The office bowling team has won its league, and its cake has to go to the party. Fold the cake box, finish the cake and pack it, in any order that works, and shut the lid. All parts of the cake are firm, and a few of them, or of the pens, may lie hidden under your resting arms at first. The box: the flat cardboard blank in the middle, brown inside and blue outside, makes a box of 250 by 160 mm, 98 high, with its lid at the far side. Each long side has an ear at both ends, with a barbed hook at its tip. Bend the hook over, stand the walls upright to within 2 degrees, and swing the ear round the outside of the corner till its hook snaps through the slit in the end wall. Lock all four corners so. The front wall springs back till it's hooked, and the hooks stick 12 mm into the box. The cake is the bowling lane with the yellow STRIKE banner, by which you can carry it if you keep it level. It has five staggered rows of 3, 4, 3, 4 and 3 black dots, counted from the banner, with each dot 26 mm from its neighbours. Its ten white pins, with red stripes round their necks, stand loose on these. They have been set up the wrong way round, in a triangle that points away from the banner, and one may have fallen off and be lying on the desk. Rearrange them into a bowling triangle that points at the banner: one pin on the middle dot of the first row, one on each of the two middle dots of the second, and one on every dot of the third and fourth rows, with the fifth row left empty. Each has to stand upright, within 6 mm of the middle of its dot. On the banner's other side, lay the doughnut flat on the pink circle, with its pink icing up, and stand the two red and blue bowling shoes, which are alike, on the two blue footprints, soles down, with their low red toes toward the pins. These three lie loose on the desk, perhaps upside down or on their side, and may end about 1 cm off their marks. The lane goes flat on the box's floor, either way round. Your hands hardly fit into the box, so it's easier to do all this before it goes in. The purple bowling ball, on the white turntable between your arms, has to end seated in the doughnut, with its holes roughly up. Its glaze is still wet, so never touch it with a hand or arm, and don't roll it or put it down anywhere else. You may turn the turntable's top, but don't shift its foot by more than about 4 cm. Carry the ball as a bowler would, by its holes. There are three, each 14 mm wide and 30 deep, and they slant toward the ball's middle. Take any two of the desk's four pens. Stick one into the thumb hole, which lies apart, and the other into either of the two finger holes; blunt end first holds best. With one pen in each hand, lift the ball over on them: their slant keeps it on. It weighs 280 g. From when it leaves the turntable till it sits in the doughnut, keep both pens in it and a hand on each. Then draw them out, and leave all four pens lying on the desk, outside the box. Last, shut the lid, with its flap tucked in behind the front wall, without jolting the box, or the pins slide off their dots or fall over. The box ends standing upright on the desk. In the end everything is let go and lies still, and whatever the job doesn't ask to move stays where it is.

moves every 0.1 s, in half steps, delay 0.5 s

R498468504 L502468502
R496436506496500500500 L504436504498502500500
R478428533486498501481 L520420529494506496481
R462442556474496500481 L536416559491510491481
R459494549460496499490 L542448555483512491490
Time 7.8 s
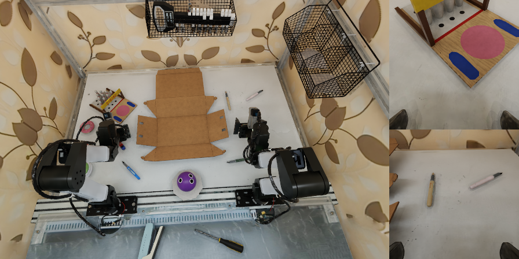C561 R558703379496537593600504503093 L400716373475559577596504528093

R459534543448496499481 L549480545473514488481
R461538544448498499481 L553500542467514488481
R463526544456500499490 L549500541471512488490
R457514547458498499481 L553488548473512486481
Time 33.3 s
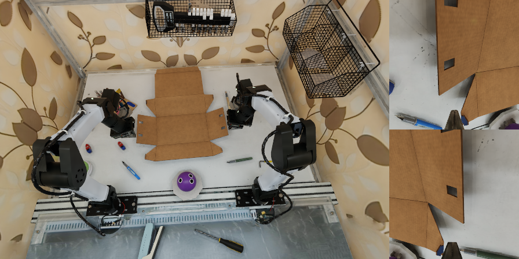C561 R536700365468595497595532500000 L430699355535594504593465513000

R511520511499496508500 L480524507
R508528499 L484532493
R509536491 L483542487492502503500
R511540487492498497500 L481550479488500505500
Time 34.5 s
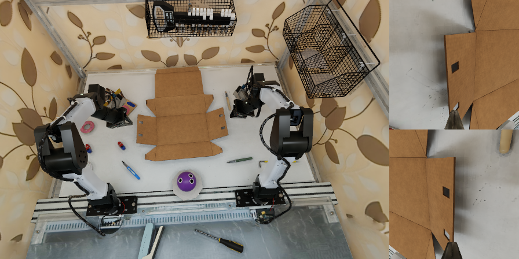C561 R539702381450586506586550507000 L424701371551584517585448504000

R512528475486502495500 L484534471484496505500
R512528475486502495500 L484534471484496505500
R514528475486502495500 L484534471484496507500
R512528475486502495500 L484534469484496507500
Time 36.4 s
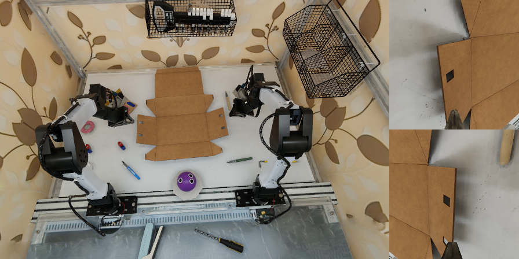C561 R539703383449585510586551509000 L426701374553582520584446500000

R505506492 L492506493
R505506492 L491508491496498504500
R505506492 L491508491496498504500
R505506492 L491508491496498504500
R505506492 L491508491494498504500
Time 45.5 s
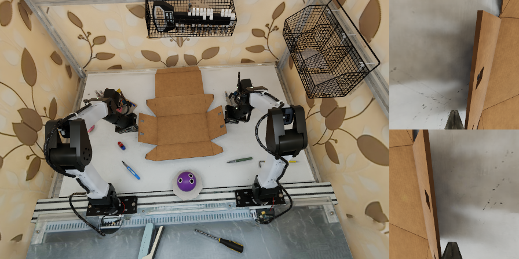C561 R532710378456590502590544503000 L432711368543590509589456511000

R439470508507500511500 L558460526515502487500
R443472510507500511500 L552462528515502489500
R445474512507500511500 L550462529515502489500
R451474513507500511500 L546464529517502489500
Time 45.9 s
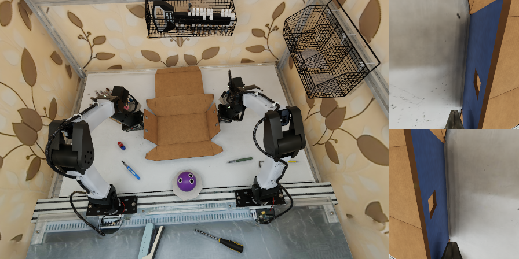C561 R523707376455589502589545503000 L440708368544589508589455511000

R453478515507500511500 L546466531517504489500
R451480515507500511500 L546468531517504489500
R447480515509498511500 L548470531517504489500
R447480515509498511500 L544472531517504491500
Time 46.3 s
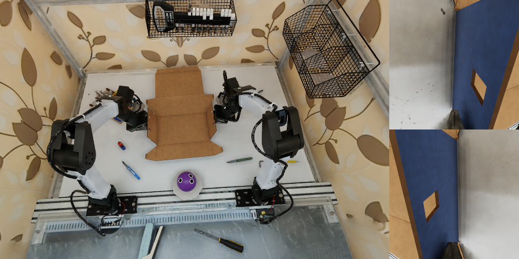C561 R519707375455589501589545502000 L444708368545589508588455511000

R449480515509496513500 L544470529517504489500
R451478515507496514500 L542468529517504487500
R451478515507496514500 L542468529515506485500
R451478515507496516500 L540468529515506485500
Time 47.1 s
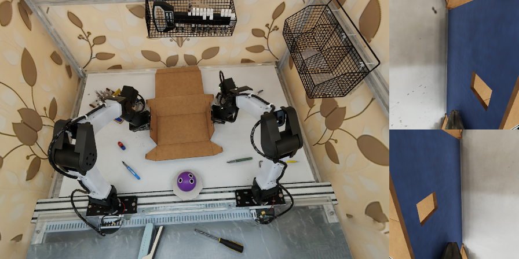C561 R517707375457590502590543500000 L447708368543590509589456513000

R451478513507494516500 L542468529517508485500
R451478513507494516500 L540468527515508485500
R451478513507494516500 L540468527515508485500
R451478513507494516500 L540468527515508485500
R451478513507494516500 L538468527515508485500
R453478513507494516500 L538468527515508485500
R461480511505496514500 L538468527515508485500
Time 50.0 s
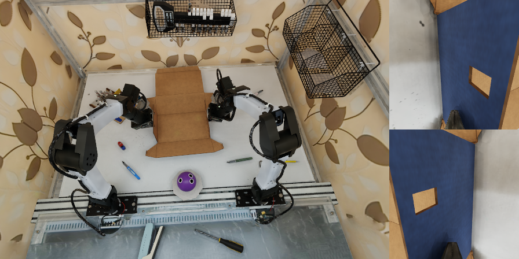C561 R514706378455589506590544502000 L449706371544589513589455509000

R480490493499494510500 L520486503503504488500
R480490493497496510500 L520486503503504490500
R480490493497496510500 L520486503503504488500
R502480494497496510500 L500476502503504490500
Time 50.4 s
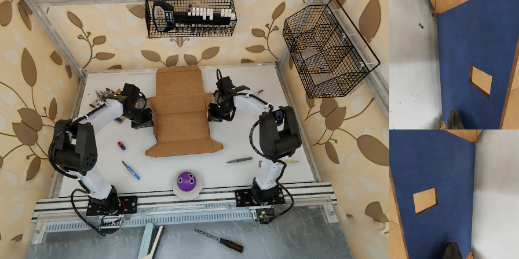C561 R514706378455589506590544502000 L449706372544589513589455509000

R524468498497494510500 L478466499503504490500
R542458503501494510500 L462452497503508490500
R562454508503492508500 L444446492504510496500
R556466528516486505500 L455446487506524506500
R549474547528478504500 L467452480509534517500
R532482564540472505500 L485456477509544523500
R523496574544470505500 L494466474508548527500
R521508580544470505500 L496478472506550528500
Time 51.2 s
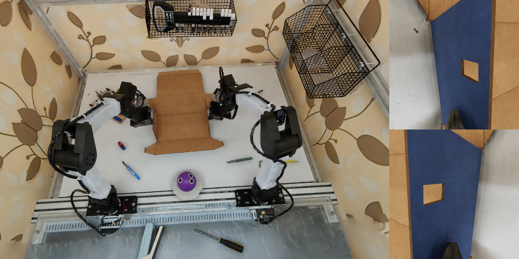C561 R514703379450587505587550505000 L449702373550585514586449506000

R523510584544472505500 L490494471504548532500
R522504588548472507500 L486506475502548536500
R520498590550470507500 L485508477504546536500
R520498590550470507500 L489512481506548536500
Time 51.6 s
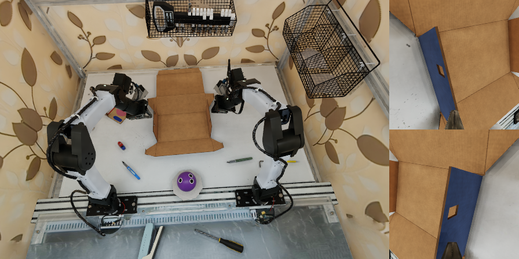C561 R517697386443581511581554521000 L449692376553584514585449487000

R520498590550470507500 L489514481508548537500
R520500588550472507500 L491520485507548539500
R522500586550472507500 L491524489507546539500
R523500584550472507500 L491524491509546539500
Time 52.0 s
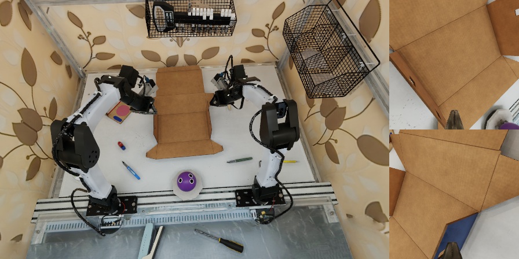C561 R515698398435574518572553544000 L456685375551585509580456460000

R523500584548472509500 L490524493510546537500
R523506582548474509500 L488524495512546537500
R523512580546474509500 L488522497512546537500
R529526578546476505500 L486526499511546539500
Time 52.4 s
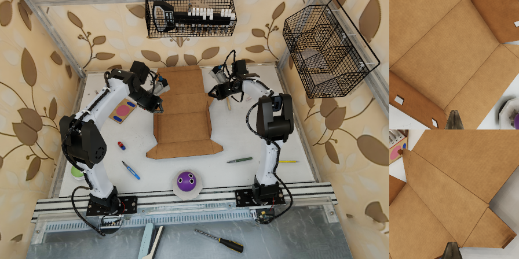C561 R514697412426563523559545567000 L463684375546589504570466437000

R533536578546476503500 L486528499513546539500
R537552577546478501500 L482536499513546539500
R537562573542480499500 L478540501513546539500
R539554547526488498500 L466534502510532535500
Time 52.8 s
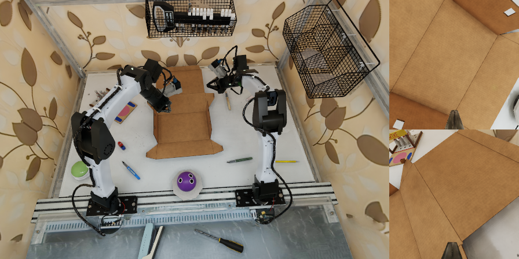C561 R512697425418551525544530585000 L471684376541591502554478419000

R541562523513498493500 L464536506508528535500
R542564507501504492500 L462538505508526533500
R542564509499508490500 L466540506508526533500
R541566511497510492500 L462538503506520530500
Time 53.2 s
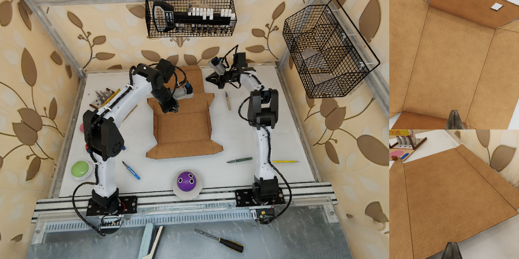C561 R511700439412540524529508595000 L478686376535594502533489406000

R540560505492508495500 L457538507504512526500
R536548498488506497500 L453538511504504524500
R534534496488504499500 L451542511503500522500
R532528496488504499500 L449548507500498524500
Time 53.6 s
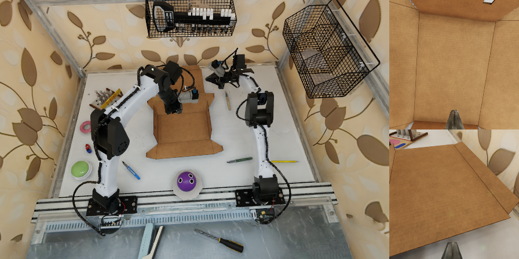C561 R511706443410537523523496597000 L481689377530596502517496402000

R532526496488504499500 L448550503498498524500
R532524496488504499500 L448546503498498524500
R530522496488504499500 L448546503499498522500
R530522498488506499500 L448544503499498522500
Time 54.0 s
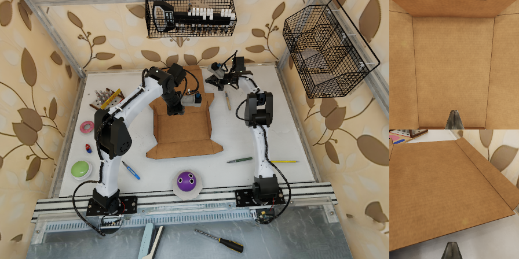C561 R511709443410536522522495597000 L483691377528596502510500400000

R532524500488506497500 L448538501499498522500
R536526502488508497500 L448530501499496522500
R536526502490508495500 L448526501499496522500
R536526504488508495500 L448526499498496524500
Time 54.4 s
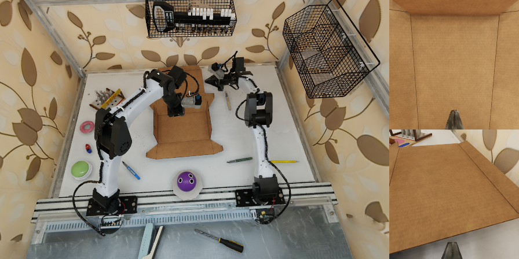C561 R510709442408534520520496598000 L483695377527596503509500400000

R536528504488510495500 L446526498498496524500
R536528504488510495500 L446526496496496524500
R536528504490510493500 L446526496496496524500
R536530504488510493500 L446526496496496524500
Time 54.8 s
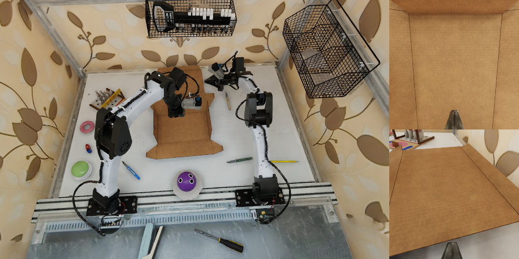C561 R510708441407533519519497598000 L483697378528596503508501400000

R538530504488510493500 L446526496496496524500
R538530504488510495500 L446526496496496524500
R538530504488510495500 L446526496496496524500
R536530502488510493500 L450524495497496522500
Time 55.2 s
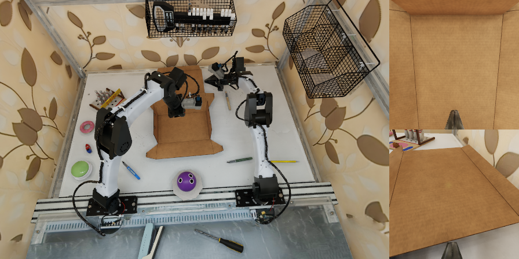C561 R510708441407532519518496598000 L483697378528596504508501400000

R536530502488510493500 L460518495497498518500
R538530503488510493500 L470510500499498512500
R538530504488510493500 L478504503499498508500
R538530503488510493500 L480504503500498506500
R538530503488510493500 L482504503500498506500
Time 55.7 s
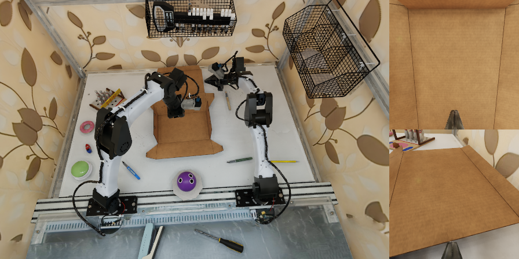C561 R510708441407532519518496598000 L481698377524597503508501400000

R538530503488510493500 L482504501500498506500
R536530502486510493500 L482504501500498506500
R536530502486510493500 L482502501500498506500
R534530502488510495500 L484502503500496506500
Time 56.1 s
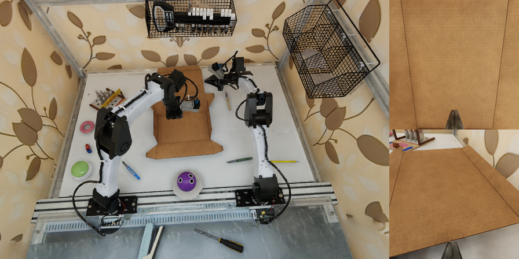C561 R510708441407532519518496598000 L479699377520598502508501400000

R532528504490508493500 L484502503500496506500
R530528502490508493500 L484502503500496506500
R528522504490508493500 L484502503500496506500
R528522506492508495500 L484502503500498506500
R528522506492508495500 L486500503
R528520506492508495500 L490500501
R528520506492508495500 L494500502
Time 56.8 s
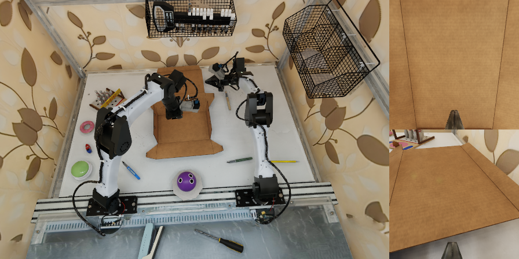C561 R510709441407533518519498598000 L479699377520598502508501400000

R528520506492508493500 L496500502
R528520506492508493500 L496500502
R528520506492508495500 L496500502
R528520506492508495500
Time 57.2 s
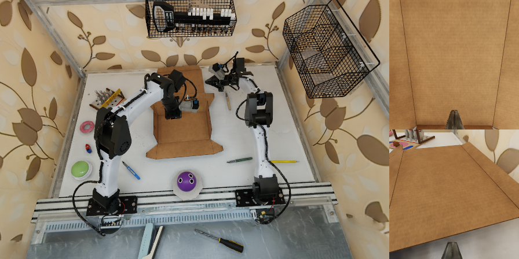C561 R510709441407533518519498598000 L477700377518598502509501400000

R528520508494508496500
R528520508494508494500
R528520506494508494500 L498520502
R528520506494508496500 L500540502
R528520506492508495500 L502558502
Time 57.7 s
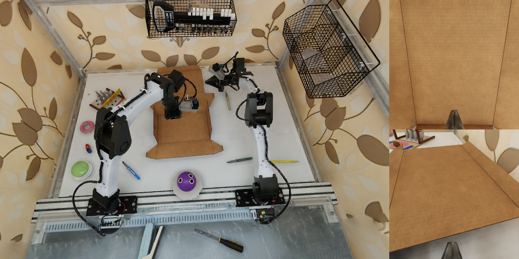C561 R510709441407533518519499598000 L477700377518598502509501400000

R528520506492508495500 L508564507
R528520506494508494500 L511564513504498496500
R528520506492508493500 L513564515504498496500
R528520506492508495500 L513546513504498496500
R528520506492508495500 L513538513506498496500
R528520506492508495500 L511534511506498496500
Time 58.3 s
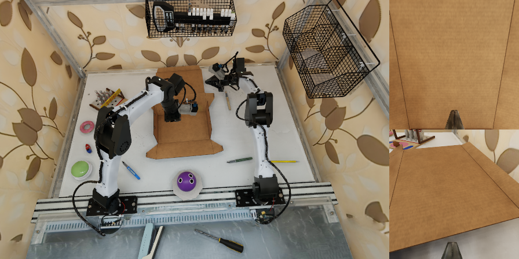C561 R510709441407533518519499598000 L476705376516599500509499400000

R528520506494508494500 L509528509
R528520506494508494500 L509528509
R528520506494508496500 L509528509
R528520506492508495500 L508530505
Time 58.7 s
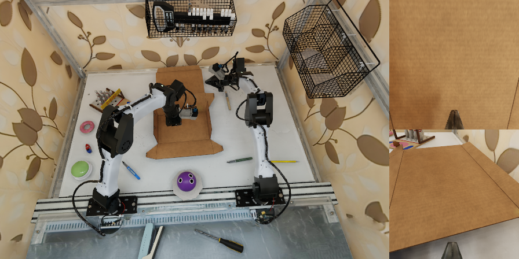C561 R510709441407533518519499598000 L476714376516599500509498400000

R528520506492508495500 L508524503
R528520506492508493500 L508522503
R528520506492508493500 L508520505
R528520506492508495500 L508524503
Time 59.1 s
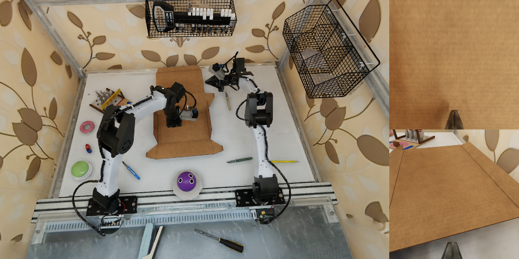C561 R510709441407533518519499598000 L476718377517599501509500400000

R528520506492508495500 L506530502
R528520506494508496500 L508530503
R528520506494508494500 L508530503
R528520506494508494500 L506530502
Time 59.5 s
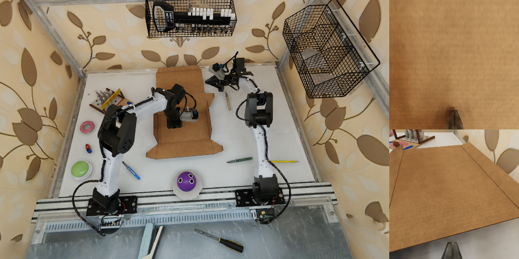C561 R510709441407533518519499598000 L476720377517599502509500400000

R528520506492508495500 L506530502
R528520506492508495500 L506530502
R528520506492508495500 L508530503
R528520506492508493500 L508530503
R528520506492508493500 L506530502
R528520506492508495500 L506530502
R528520508494508496500 L506530502
R528520508494508496500 L508530503
R528520508494508494500 L508530503
R528520506494508494500 L508530503
R530538508494508496500 L506530502
R533554510492508495500 L506530502
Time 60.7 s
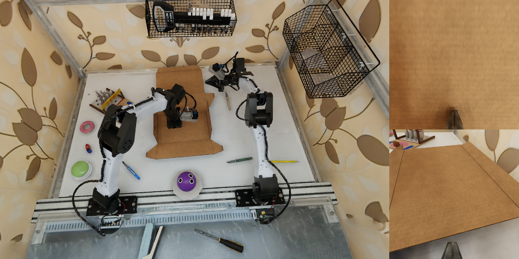C561 R510709441407533518519499598000 L476720377517599502509500400000

R512554507492506495500 L506530502
R488550503492506495500 L506530502
R468530502494506496500 L508530503
R454516501496508496500 L508530503
R448506499494506494500 L506530502
R456492501496508494500 L506530502
R484462505501506492500 L508530503
R494442498500502494500 L508530501
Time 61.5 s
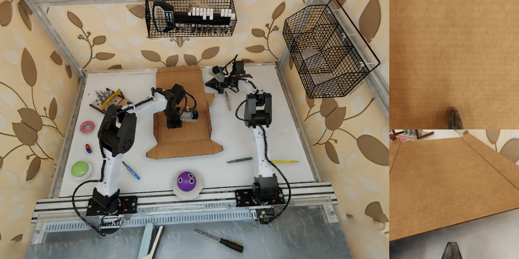C561 R510714441407533518519500598000 L476720377517599502509500400000

R497424490500498494500 L508530501
R497406484502496494500 L508530501
R498386474504492496500 L508530501
R498368468508490499500 L506530500
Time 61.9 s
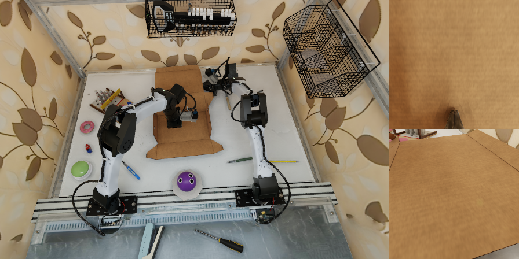C561 R502717439407533516518502598000 L476720377517599502509501400000

R499358460510488501500 L506530500
R497352454512486501500 L508530501
R497354448512484503500 L508530501
R498360440512480505500 L508530499
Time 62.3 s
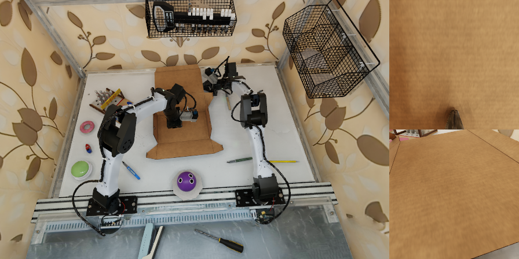C561 R502716438408536515518506598000 L476720377517599502510501400000

R498368434510480505500 L508530499
R499372428508478507500 L510530497
R499376424507480509500 L510530497
R497380422507480511500 L510530497
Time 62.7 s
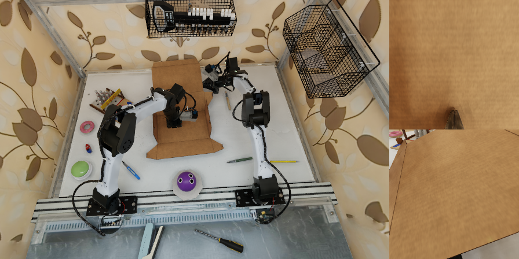C561 R503707434408538511514506599000 L476720378517599503510501401000

R497386422505482512500 L510530497
R497394420503482512500 L510530495
R495402424501486514500 L512530495
R495408426501488514500 L512530495
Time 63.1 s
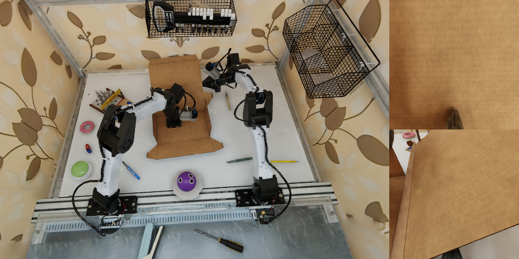C561 R504699428409541506508504600000 L475720378516599503510501401000

R493412427501490514500 L513530493
R493416431503490514500 L513530493
R490420435503490514500 L513530493
R490422439501490514500 L513530493
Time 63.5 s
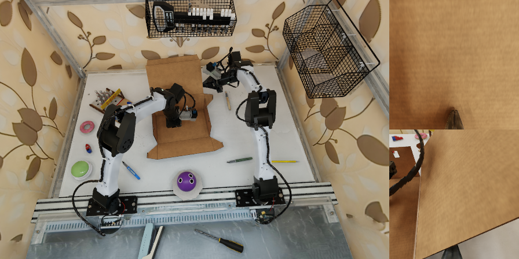C561 R505693421409542502503502600000 L475720378516599503511502401000

R490424443501492514500 L513530493
R487426451501492514500 L513530493
R487426451501492514500 L513530493
R487428451499492514500 L512532495
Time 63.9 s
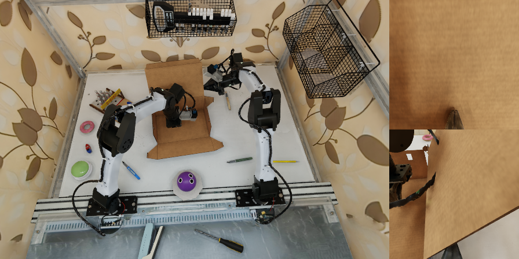C561 R506691415409542500501502600000 L475720378516599503511502401000

R487430447499492514500 L510532495
R488428445499492514500 L510532495
R485430449497492514500 L510532495
R483434453497490514500 L508534497
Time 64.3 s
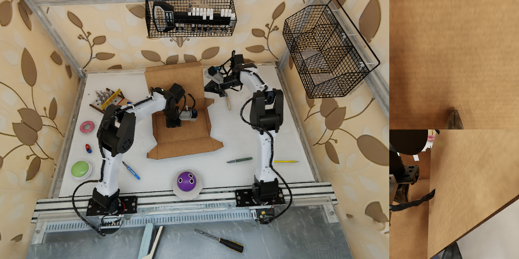C561 R506689411409542500500501600000 L475720378517599503511502401000

R483436455495490514500 L508534499
R483438457495490514500 L508534499
R483438457495490514500 L506534498
R483438457495490514500 L506534498
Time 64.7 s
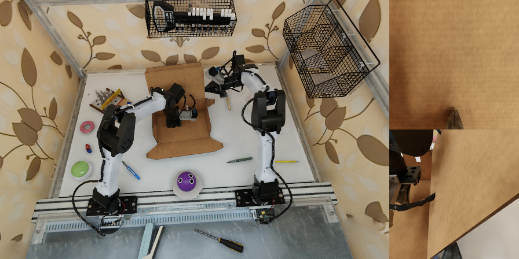C561 R507688410409542501501499600000 L476720378518598503510501401000

R483438457495492514500 L508534499
R483438457493492514500 L508534499
R483438457493492514500 L508534499
R483438457493492514500 L508534499
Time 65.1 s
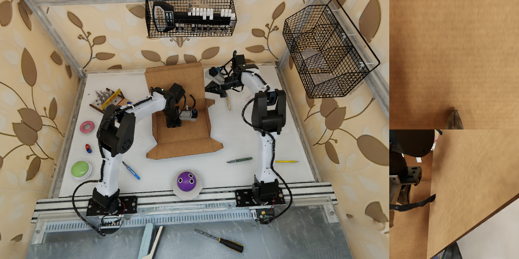C561 R507688410409542501501499600000 L476720378518598503510501401000

R483438455493490514500 L506534498
R483438457493490514500 L506534498
R483438457493492514500 L508534499
R500500500500500500500 L508534499
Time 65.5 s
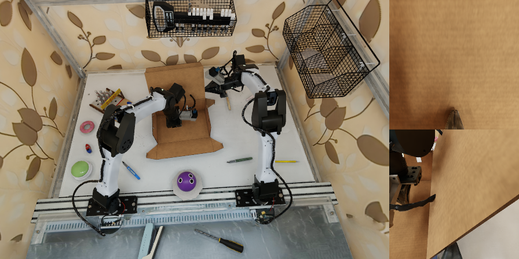C561 R507688410409542501500498600000 L476720378518598503510501401000

L508534499
L508534499
R499498492 L506534496
R499498490494500500500 L506532496
R499498490494498500500 L506532496
R499498488494498502500 L506532496
R499498488492498501500 L506530496
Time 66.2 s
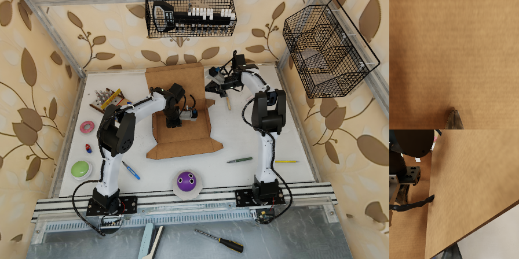C561 R507688410409541502500496600000 L476720378518598503510501401000

R499496488494498502500 L506530496
R499496488494498502500 L506530496
R499496492 L506530496
R498496496498500502500 L506530496
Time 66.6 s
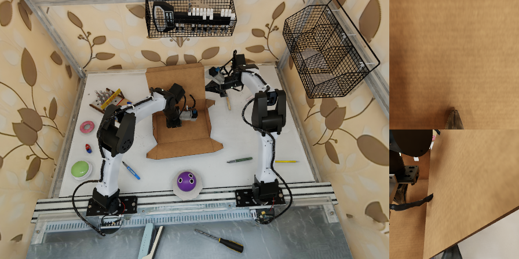C561 R507688411409542503501495600000 L476720378518598503511501401000

R498498498 L506530496
R498498496 L506530496
R498498494 L506530496
R500500494 L506530496
R501500492 L506528496
R500500494 L506528496
R499500492 L506530496
R501500492 L506530496
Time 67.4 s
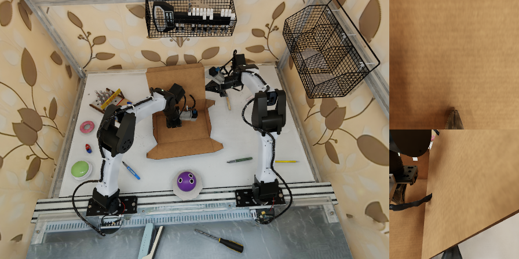C561 R507688411409541503501494600000 L476720378518598503511501401000

R500500494 L506530496
R501500492 L506528496
R501500492 L506530496
R501500492 L506528496
R501500492 L506530496
R501500492 L506530496
R501500492 L506528496
R499498512 L506530496
R496498530 L506530496
R517498539496500500500 L506528496
R544508533 L506530496
R573516521492502495500 L506530496
R593518514492504495500 L506528496
R601518495490508493500 L506530496
R596520472489510491500 L506530496
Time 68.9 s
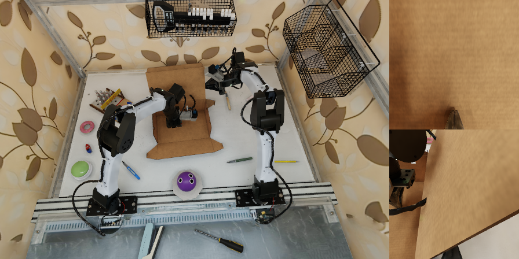C561 R505686414408540503500493600000 L476720378518598503511501401000

R560518440487514489500 L506528496
R534500416491518485500 L506530496
R512472413503522482500 L506530496
R507460430513526479500 L506530496
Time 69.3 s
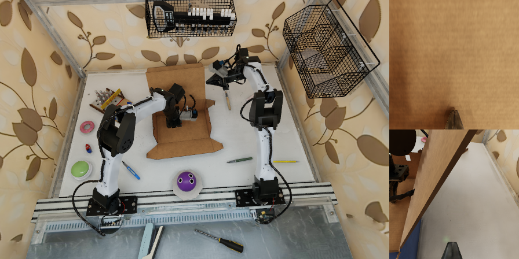C561 R512685419408540503500492600000 L476720378518598503511501401000

R506472440514530477500 L506530496
R510496445506532476500 L506530496
R514508445500534476500 L506530496
R516508447500536476500 L506528496
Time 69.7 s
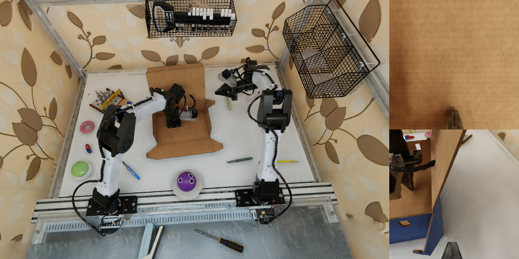C561 R521693408409542503506507600000 L476720378518598503511501401000

R514506443500536476500 L506530496
R514502441500538476500 L506528496
R514502441500538476500 L506528496
R518504443500540476500 L506530496
